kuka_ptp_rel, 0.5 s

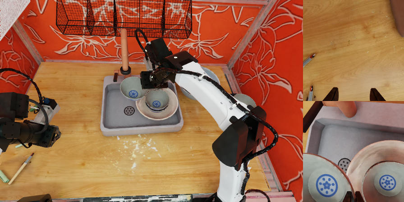R joints 31 118 116 -59 -5 20, 428 -27 190, 36 33 -87, 26 -93 -25, 6. L joints 5 63 52 -58 7 19, 239 306 145, 37 -9 -93, -25 -97 0, 39. Camera 0 0 717, 56 -7 -83, -3 -100 7

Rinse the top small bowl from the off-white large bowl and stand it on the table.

R: PTP_REL {A1 -0.01, A2 -0.05, A3 0.26, A4 -0.23, A5 0.01, A6 -0.04}
R: GRIP(0.0)
L: GRIP(38.1)
